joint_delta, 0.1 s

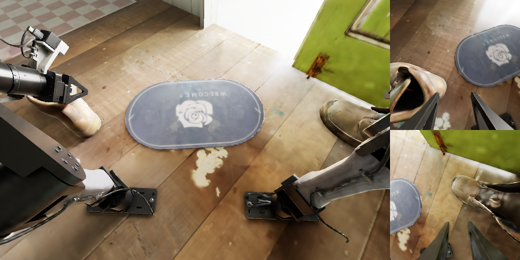R joints -58 90 93 -78 -20 -34, 222 -469 223, 43 -1 -90, -33 -93 -14, 34. L joints 46 71 71 -71 35 57, 240 344 219, 59 -20 -78, -30 -95 2, 58. Camera -81 -4 546, 52 5 -85, 4 -100 -3

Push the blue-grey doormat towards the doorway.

R547453477543489508494 L493456485528541455501
